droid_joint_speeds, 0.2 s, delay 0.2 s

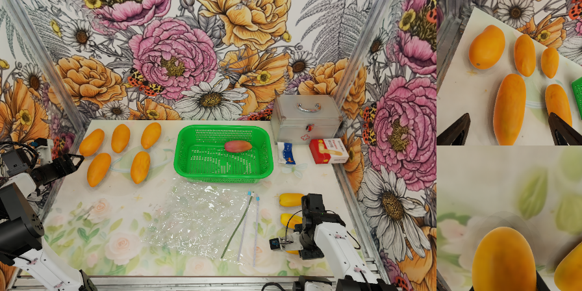R joints -6 63 29 -51 5 -100, 159 -338 25, 10 -11 -99, 99 6 10, 40. L joints 35 106 68 -9 43 1, 438 470 122, 80 -27 -53, 2 -87 49, 89. Camera -136 -47 878, 65 -2 -76, -1 -100 1

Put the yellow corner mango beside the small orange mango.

[0.00, -0.02, 0.00, -0.01, 0.00, -0.01, 1.00, 0.00, 0.00, 0.00, 0.00, 0.00, 0.00, 0.08]
